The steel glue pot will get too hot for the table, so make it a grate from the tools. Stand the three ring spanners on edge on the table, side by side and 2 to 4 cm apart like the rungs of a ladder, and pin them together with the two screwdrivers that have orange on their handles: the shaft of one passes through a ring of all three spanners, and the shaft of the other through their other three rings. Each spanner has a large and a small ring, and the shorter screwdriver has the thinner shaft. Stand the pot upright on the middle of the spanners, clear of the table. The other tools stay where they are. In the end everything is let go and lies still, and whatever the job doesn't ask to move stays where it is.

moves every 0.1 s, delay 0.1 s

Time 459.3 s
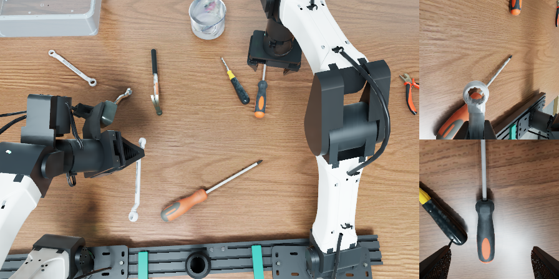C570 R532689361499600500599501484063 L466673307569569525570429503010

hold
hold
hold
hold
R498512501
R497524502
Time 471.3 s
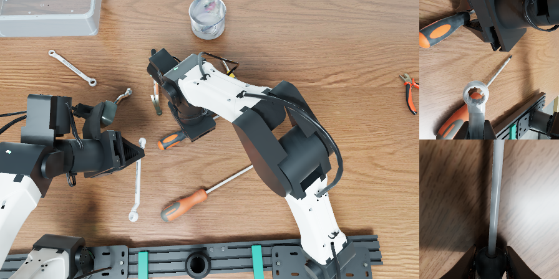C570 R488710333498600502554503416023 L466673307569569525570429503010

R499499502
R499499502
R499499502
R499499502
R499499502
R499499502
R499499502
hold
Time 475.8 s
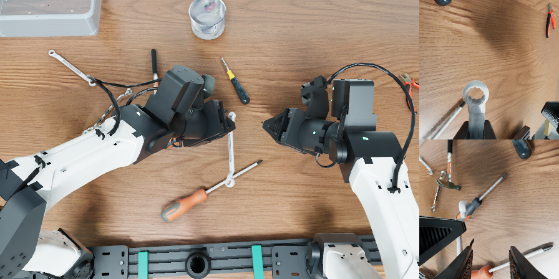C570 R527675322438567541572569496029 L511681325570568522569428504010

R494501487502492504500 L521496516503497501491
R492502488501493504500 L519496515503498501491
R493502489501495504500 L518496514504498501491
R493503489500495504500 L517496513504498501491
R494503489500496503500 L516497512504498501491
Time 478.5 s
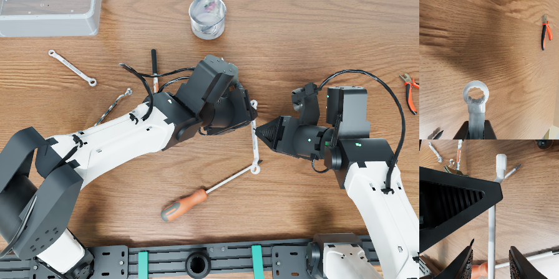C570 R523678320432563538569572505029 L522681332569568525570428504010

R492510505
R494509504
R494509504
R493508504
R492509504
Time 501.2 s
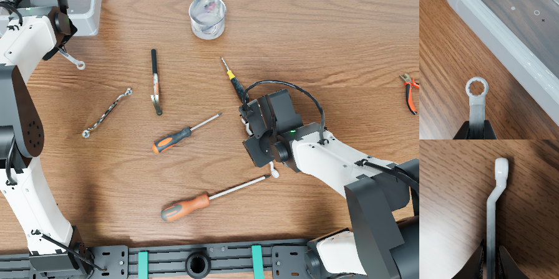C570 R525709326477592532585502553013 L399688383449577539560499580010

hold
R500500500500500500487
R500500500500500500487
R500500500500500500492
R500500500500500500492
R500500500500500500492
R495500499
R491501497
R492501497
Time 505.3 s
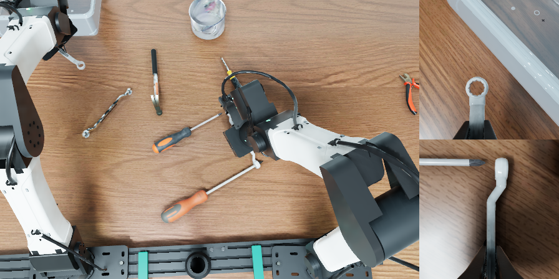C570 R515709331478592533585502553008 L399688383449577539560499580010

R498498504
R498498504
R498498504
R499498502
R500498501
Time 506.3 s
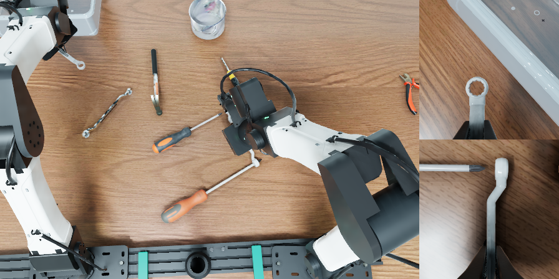C570 R515709332478592532585502553008 L399688383449577539560499580010

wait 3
R496500499
R493501497
R494501498
R492501497
R492501496
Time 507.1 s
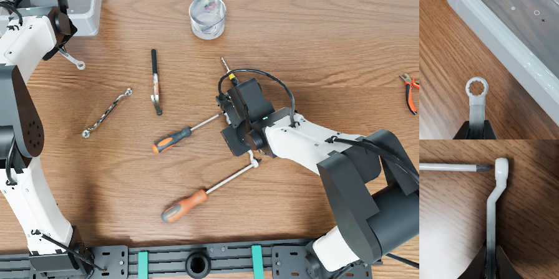C570 R514709332478592532584502554008 L399688383449577539560499580010

R492501496
R492501496
R493501496
R494501497
R497501499
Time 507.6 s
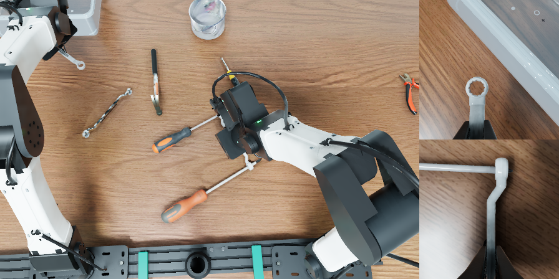C570 R510709330476592531583503555008 L399688383449577539560499580010

R499501500501503500492
hold
hold
R493501496501501499492
R486501491
R482501488501500499492
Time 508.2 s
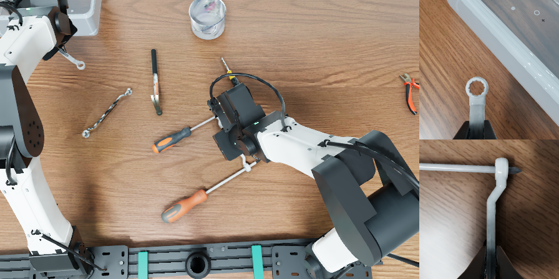C570 R508709328476592531583503556008 L399688383449577539560499580010

R483500488502500500492
R490500494
R492500495502502500492
R493500496503502500492
R491499495503502500492
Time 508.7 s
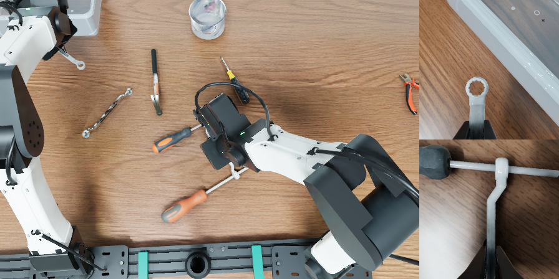C570 R501709324474592530581504559008 L399688383449577539560499580010

R495500496502502499492
R497500497502503499492
R497500498502502499492
R496500497502502500492
R496500497503502500492
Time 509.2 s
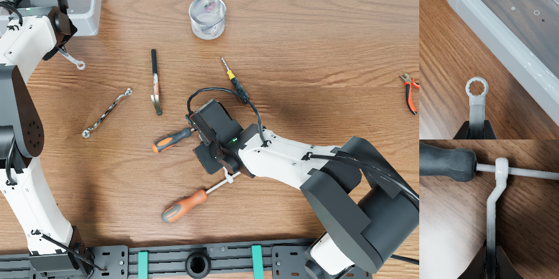C570 R498709321473591530580505560008 L399688383449577539560499580010

R496500497503502500492
R499500498502502499492
R502501499502502499492
R503501501502503499492
R503501501502502499492
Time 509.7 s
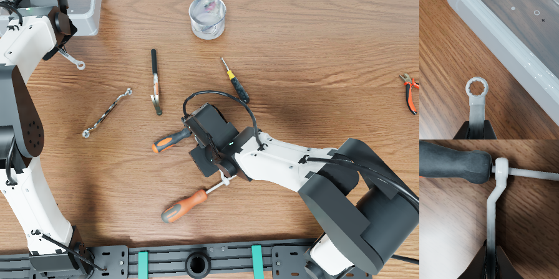C570 R496708320472591530580505560008 L399688383449577539560499580010

R503501501502502499492
R503501501502502499492
R503501500
R504502499
R503501499
R503501499
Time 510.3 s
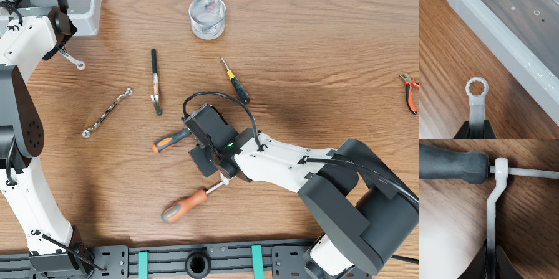C570 R496708321473591532581504559008 L399688383449577539560499580010

R503501499
R503501499
R502501499
R502501499
R502501499500500499518 L499500500
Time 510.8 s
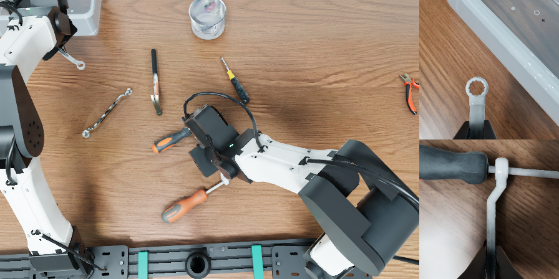C570 R496708321472590533581504559008 L399688383449577539560499580010

R502501499500500499518 L499501500499501499491
R500485500500500500514 L513498496503502496491
R497467502 L528496492506504492491
R492452510501500506500 L539491487508506488491
R485440520503500511500 L547479489512507486491
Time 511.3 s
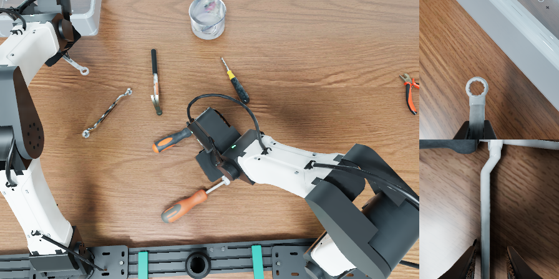C570 R500707317478593529582501558025 L402692381452578540561497579010

R485440521501500513500 L548473491515506485491
R488445523499501515500 L547476490514506485491
R488446525498500518500 L547481488513506484491
R488447525497499519500 L547483487512506484491
R488450524496498520500 L547483487512506484491
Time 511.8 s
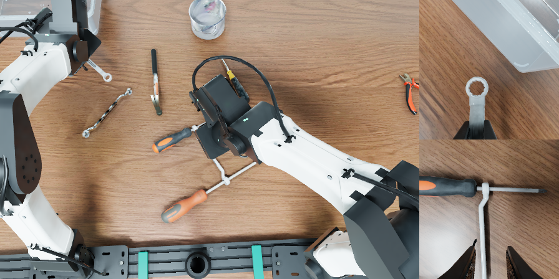C570 R499690325470591529584511553025 L420686376468577555565476572010

R486452524496498521500 L548482487512506484491
R487456523496498521500 L547482487511506484491
R488460522495497521500 L547483486511506484491
R489463521494497521500 L547482486511506484491
R489465521494497521500 L546483485511506484491
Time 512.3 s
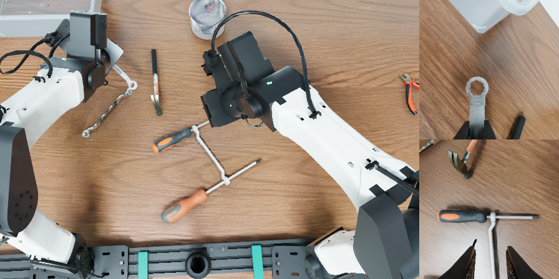C570 R498676334453584526582530548025 L437682371485573567564455562010

R488468518495497519500 L546483484511506484491
R489470515496497516500 L546484484510506484491
R490473513496497515500 L546485484510506484491
R492478510498497512500 L545484484510506484491
R493483507498498509500 L545485483510506485491
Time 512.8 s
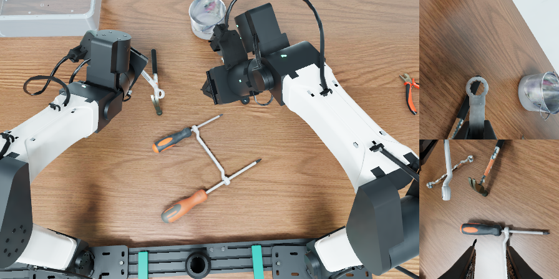C570 R497668340441577522576546546025 L455678365503563578559436549010

R493487504499498507500 L544484483509506485491
R494488505500498506500 L542485483509506485491
R495488505500498505500 L537486484508505486491
R495488506500498505500 L531487486507504488491
R496490505500499504500 L525488488506503490491
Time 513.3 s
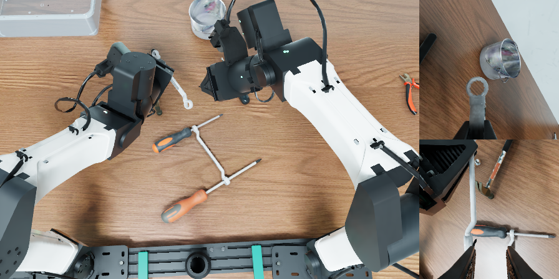C570 R496666341437575521574549546025 L473675359519551584551422536010

R498495502 L518488491505502492491
R499498500 L513489493504501494491
L511488494504501495491
L510489495504501495491
L510490495504501495491
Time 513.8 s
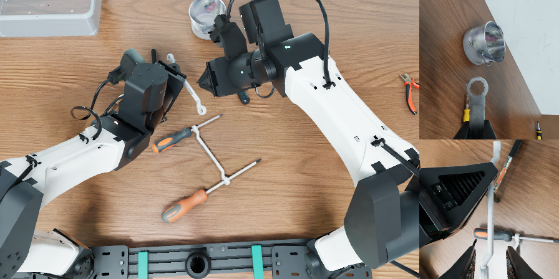C570 R495665341435573520572551546025 L480673357525545585546416531010

L509490495504501496491
L509491495503501496491
L509492495503501496491
L506493496503501497491
L503495497
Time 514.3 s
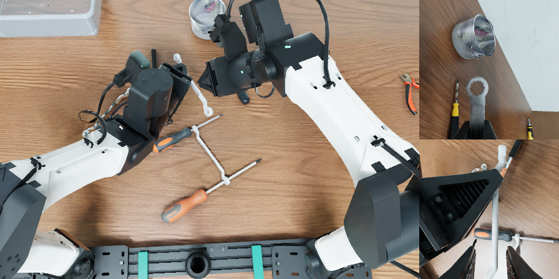C570 R495664341435573520572551546025 L484672355528541587542414527010

L501496498
L501495498
L501495498
L501495498
L502495499
L501494499
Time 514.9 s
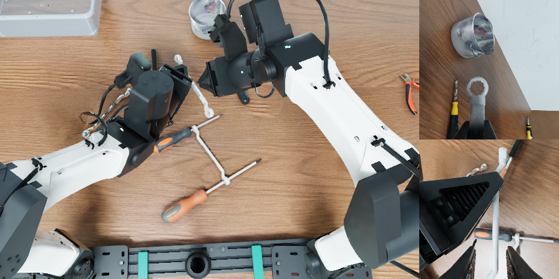C570 R495664341435573520572551546025 L484672355529541587542413527010

L501495499
L500496500
L501499500
hold
hold
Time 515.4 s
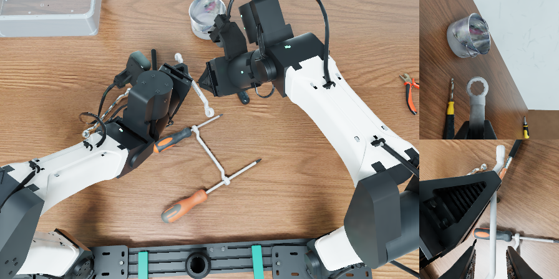C570 R495665341435573520572551546025 L484670355529539587541413525010

R495507502
R491512504
R489516504500501500500
R491514500
R490515495
R490517494497500499500
R490520493497500499500
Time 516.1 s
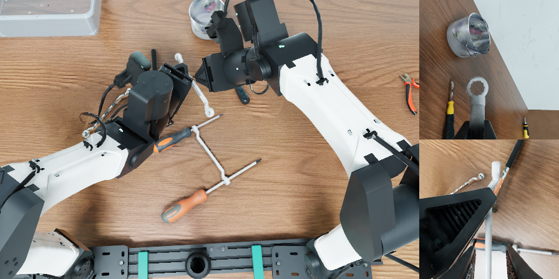C570 R493666345435572524573551547025 L484670355529539587541413525010

R493519492496499498500
R494518492496499498500
R493517493497499499500
R491517493
R491516492
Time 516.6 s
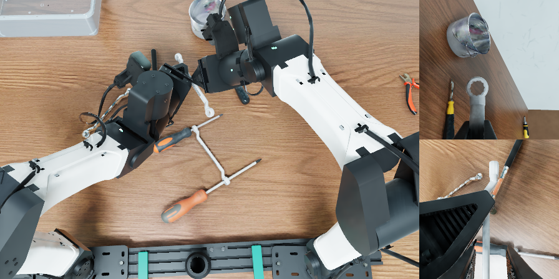C570 R491669346435573524573550546025 L484670355529539587541413525010

R493516490497499499500
R493514489497498499500
R494512489497498499500
R494512490497498500500
R494511490497498500500
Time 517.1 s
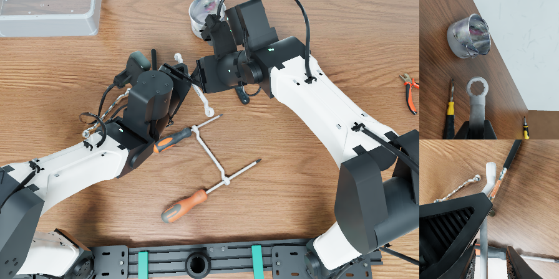C570 R491670346436573524574550545025 L484670355529539587541413525010

R495509492497498500500
R497505495
R498502497
R498501497
R499500498
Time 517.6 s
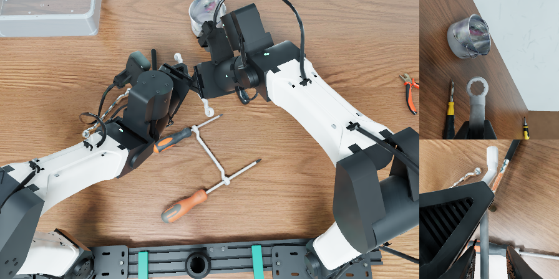C570 R490673344436574522574550545025 L484670355529539588541413525010

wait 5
R497498498501499501500
R495498497501498501500
R496498497
R496497498
R496497498
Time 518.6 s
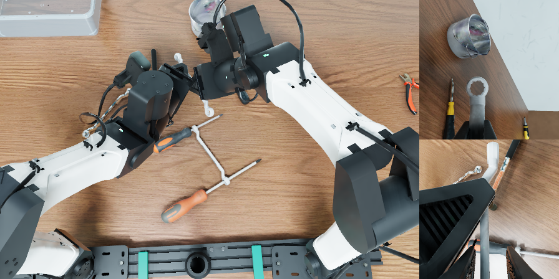C570 R489673344436574521574551545025 L484670355529539588541413525010

R496497498
R496497498
R496497498
R496497498
R496497498
R497497498
R497497498
R497497498
R497497498
R496496499
R495496499501498501500
R495496499
R495496499
R495496499
R495496499
R495496499
R496496499 L502500499
R495496499 L502500499
R495496499 L502500499
R496497500500498502474 L503500499
R497498501500497502474 L503500499
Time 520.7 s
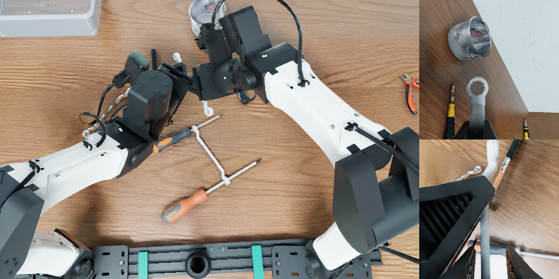C570 R489673344436574521574550546016 L484670355528539588541413526010

R501499503500499501493 L502500499499500500515
R500498503500498502492 L502500499499500500515
R501498503500499501492 L502500499499500500512
R501499504 L502498500
R501499504 L502498500
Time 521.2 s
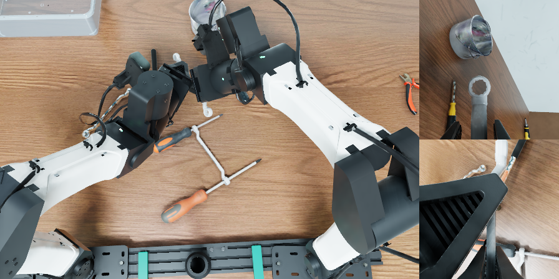C570 R488673343436574520573551547008 L484671355528540587541413527024

R502498504 L503498500
R502497504 L497492488500503501500
R502497504 L490488475500504503500
R502496505 L491487476501504503500
R504497507 L482493478501508508500
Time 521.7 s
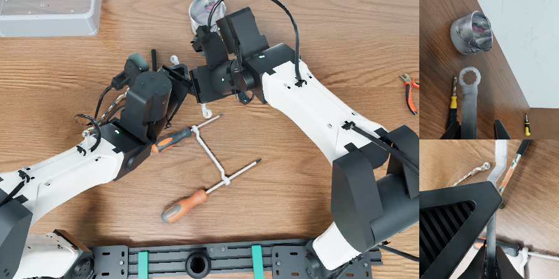C570 R487673342433572518570553548008 L484668351530541586542413527024

R506501507502503498492 L474501482499512514500
R506502506501503498492 L469506485498516518500
R506503505501503498492 L467510491498517520500
R507503503501502497492 L471515495498519522500
R508503501502502497492 L475513498499521522500
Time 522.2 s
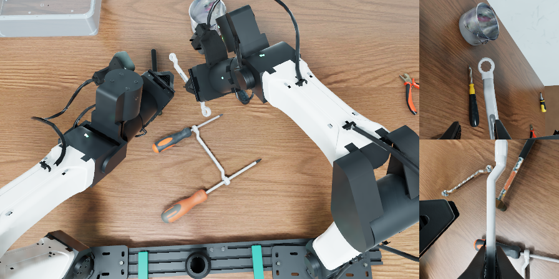C570 R486672343433572518570552549008 L476668346537551578559422522024

R514503497503501495492 L477505503501521520505
R520504492504501494492 L479501507503522520505
R527505487505500492492 L478505507502522520500
R531504483506500491492 L477510507501522521500
R534503482507499489492 L476510507501521521500
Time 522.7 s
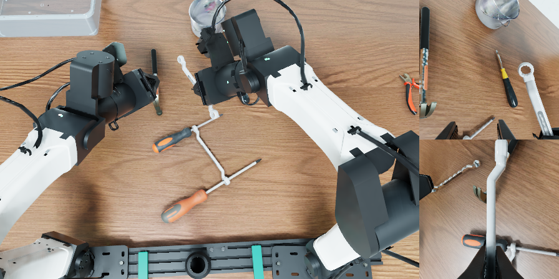C570 R492674342438576522573546550008 L468672346543564564579439508029

R536505480507499488492 L476509508501521521500
R538507480508499488492 L475509508501521521500
R538508480508499487492 L474509509502521521500
R539508480508499487492 L473510509502521521500
R538508480508499487492 L472510508501521521500
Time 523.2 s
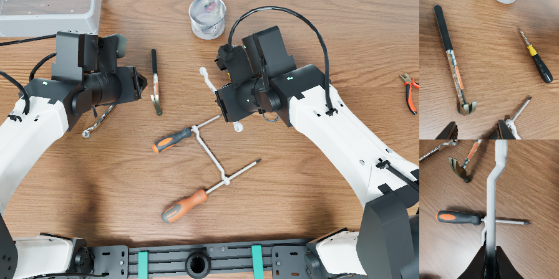C570 R504675336448581528578531554008 L461676348541577549590459488029

R538509480508499486492 L472511508501521521505
R538510480508499486492 L471511509501521521505
R539511480507499486492 L470511508501521521500
R537511481507499487492 L469512508501519521500
R528509485505499490492 L472510507501514517500
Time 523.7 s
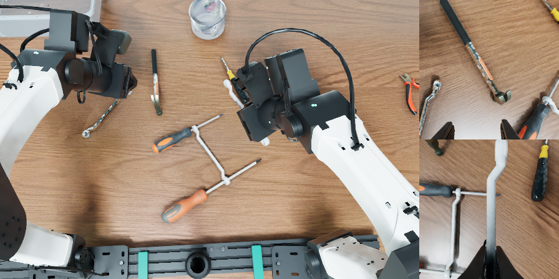C570 R518677329460584536581513558008 L454679350536586535591477464033

R520513489503499492492 L472511506500513518500
R514516491501500494492 L471513505499513518500
R512517492501500495492 L471513505500511517500
R509513495501501496492 L474515503500508514500
R508510496501501497492 L478514501500505511500
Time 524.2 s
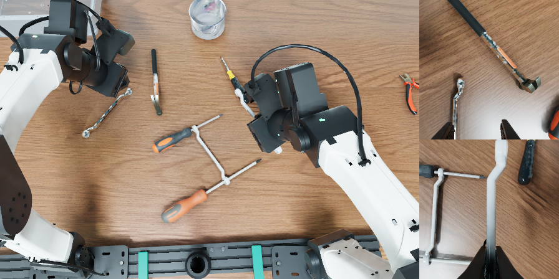C570 R523681327466586538580505560008 L449682352528592529585491448033

R507509496 L480514501499503509500
R506510496 L481514501499501508500
R506511496 L481515501499500507500
R506512496501501498492 L481515501499500507500
R507511495 L482514500499500506500
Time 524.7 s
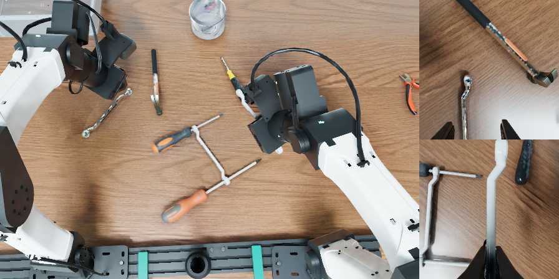C570 R524682328467586540580503560008 L447686352524593527582495443033

R506510494 L483512499499499506500
R505507495 L484510498499498505500
R505506495 L484509498499498505500
R505506495 L484509497499498505500
R505506495 L484509497499498505500
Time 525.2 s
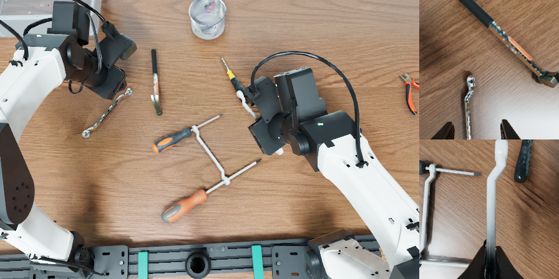C570 R524684327468586540580502560008 L446686353523593528581497442033

R504504496 L487509496498498504500
R503501498 L492509495497499503500
R501499500 L496507495
L499505496
L500503497
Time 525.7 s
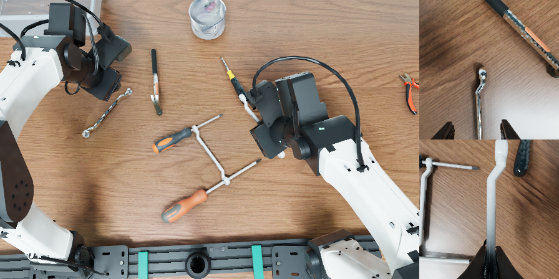C570 R525685326469586540581501559008 L443688353519594527582500443033

hold
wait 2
R497512504 L499509499
R494523508 L498518499
R493538508497500499492 L497527500
R493545504494500499492 L497528500500499499500
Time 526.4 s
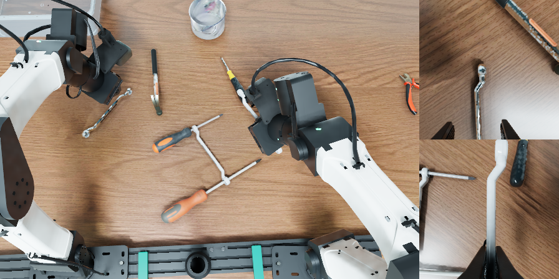C570 R524687330468584544581500559008 L442693352519595526582500443033

R494537501495500499492 L498520500
R495532497495500499492 L499516500
R495528496496500500492 L500513502
R496528495496500500492 L500513502
R496524494496500500492 L501511501
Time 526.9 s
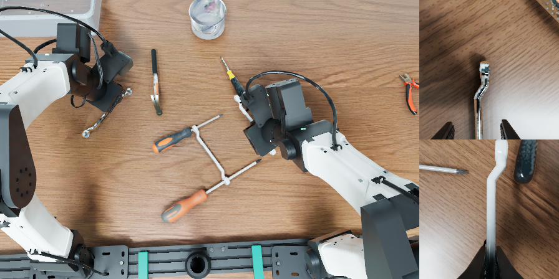C570 R523700332469585543581500559008 L441702352518595526583499444033

R496520494496500500492 L501509502
R496516494496500500492 L502508502
R497515493496500500492 L502508502
R496513494497500500492 L502507502
R496513494497500500492 L502506502
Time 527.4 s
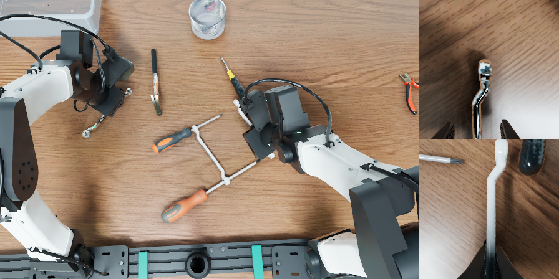C570 R523705332469585543581500559008 L441706351518595526583499444033

R496514494497500500492 L502506503
R497516494496500500492 L502507502
R497513493496500499492 L502505502
R497510493496500499492 L502502502
R497507495497500500492 L502499503
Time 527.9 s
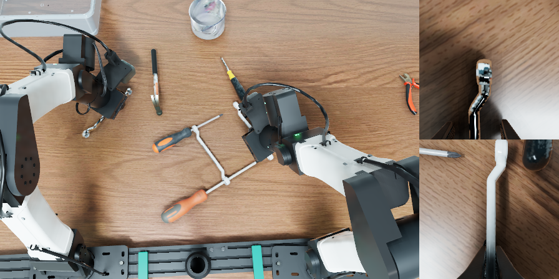C570 R523707332469585542581500559008 L441709351518595526583499444033

R497507495497500500492 L502499503
R497507495497500500492 L502499503
R497507495497500500492 L502499503
R497506495 L501499502
R498503497 L501499501
R499502499
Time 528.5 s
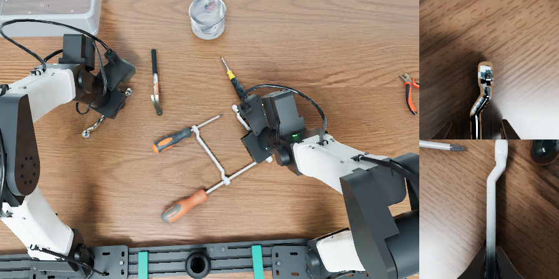C570 R523709331469586541581501559008 L441709352518595526583499444033

hold
hold
hold
hold
hold
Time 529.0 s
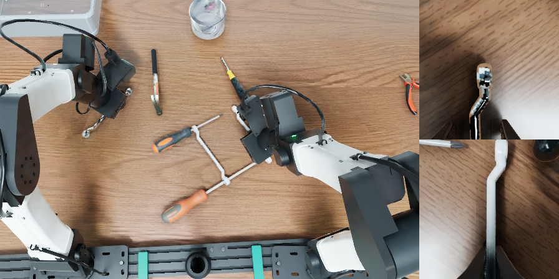C570 R522709331469586540581501559008 L441709352519594526583499444033

L500500500500500500467
L500500500500500500467
L500500500500500500490
L500500500500500500493
L500500500500500500493
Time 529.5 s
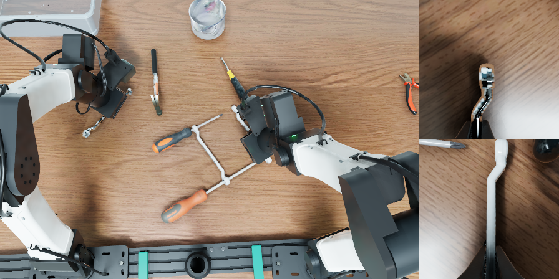C570 R522709331469586540581501559008 L441709352519594527583499444008

L500500500500500500493
L501485504
L502471507500499498493
L502468510
L504455518505497493493
L505444520505494488493
L505443520506493486493
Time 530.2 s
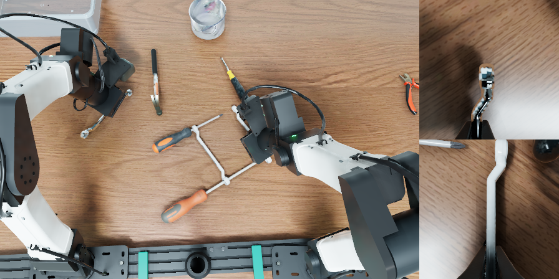C570 R522709331469586540581501559008 L441705350522596519583492445008

L508443523507491483493
L511446520505490479493
L513450519503488476493
L514451520503488474493
L515455519502488474493
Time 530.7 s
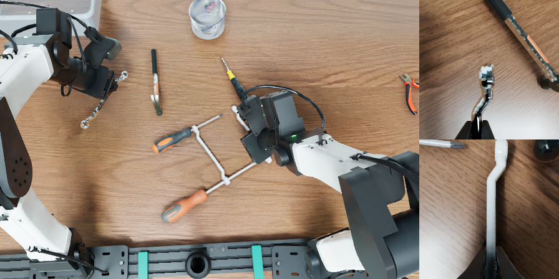C570 R522709331469586540581501559008 L443692355540589522585473454008

L515458518501488473493
L515463517500488473493
L515465518499488472493
L515467519499488472493
L515470518497489472493
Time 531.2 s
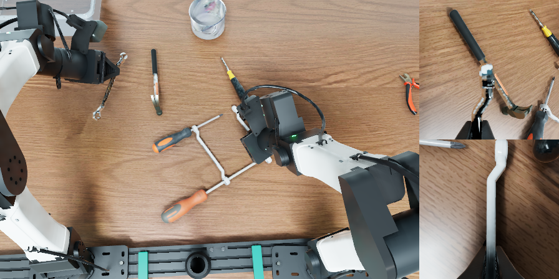C570 R522709331469586540581501559008 L447683360561574530579448467008

L514472516496489472493
L514475514495489471493
L514477511493490471493
L514482505490490470493
L514483505489491470493
